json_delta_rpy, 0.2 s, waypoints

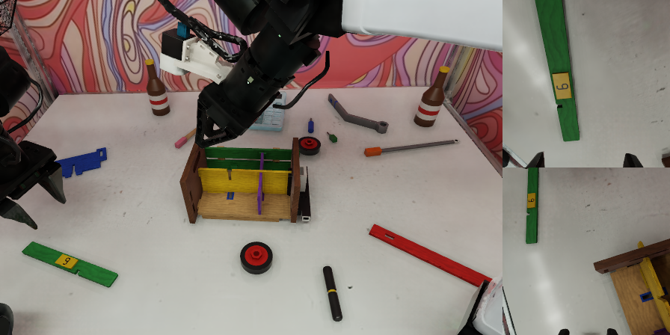R 238 35 220, 12 59 -80, 91 -39 -16, 21. L 194 289 121, 6 -8 -99, 90 -43 9, 49. Camera -127 -34 495, 74 2 -68, 0 -100 -3

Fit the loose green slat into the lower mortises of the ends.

{"right": {"position": {"x": -18.4, "y": 13.6, "z": 19.8}, "rotation": {"roll": 5.7, "pitch": 1.3, "yaw": -5.4}, "grip": 0.23}, "left": {"position": {"x": -6.2, "y": 12.4, "z": 2.7}, "rotation": {"roll": -4.0, "pitch": 5.0, "yaw": 1.0}, "grip": 0.53}}
